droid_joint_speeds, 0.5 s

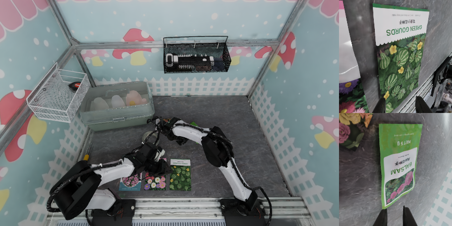R joints 47 135 108 -73 44 13, 368 -78 57, 41 -57 -71, 44 -56 70, 17. L joints -41 78 27 -5 35 -50, 155 47 49, -2 -73 -68, 0 -68 73, 32. Camera -119 43 881, 63 0 -78, 0 -100 0

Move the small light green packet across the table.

[0.00, 0.00, -0.03, 0.04, 0.00, -0.02, 0.83, 0.00, 0.00, 0.00, 0.00, 0.00, 0.00, 0.66]
